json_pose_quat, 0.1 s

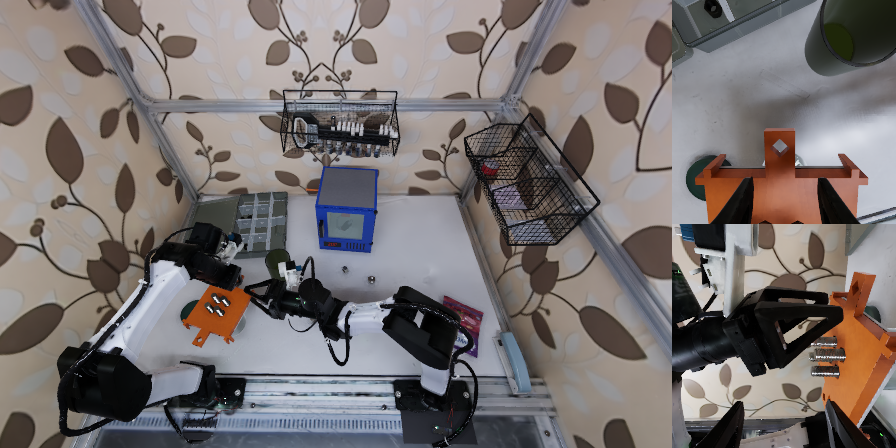R 195 171 199, 21 98 -2, -2 -2 -100, 58. L 264 256 155, 28 -10 -96, -31 -95 1, 45. Camera -127 -61 895, 63 2 -78, 1 -100 -2
{"right": {"position": [0.195, 0.171, 0.199], "rotation": [0.695, -0.711, 0.079, -0.067], "gripper": 0.058}, "left": {"position": [0.264, 0.256, 0.155], "rotation": [0.030, 0.977, -0.152, 0.146], "gripper": 0.045}}

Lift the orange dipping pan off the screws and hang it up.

{"right": {"rotation": [0.695, -0.712, 0.079, -0.068], "gripper": 0.057}, "left": {"position": [0.275, 0.256, 0.144], "rotation": [0.036, 0.975, -0.151, 0.160]}}
